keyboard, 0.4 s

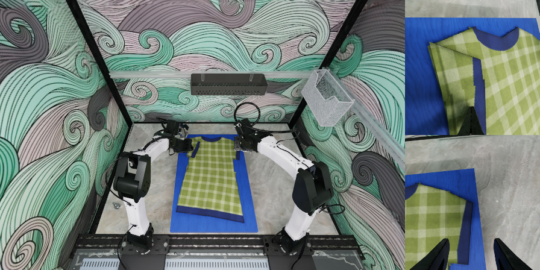R 207 726 558, 6 83 56, 99 0 -10, 53. L -59 775 573, 57 75 33, 82 -49 -30, 0. Camera 899, 0 76 65, 100 0 0

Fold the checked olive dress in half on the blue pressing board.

R> a1 f2 s1 x1
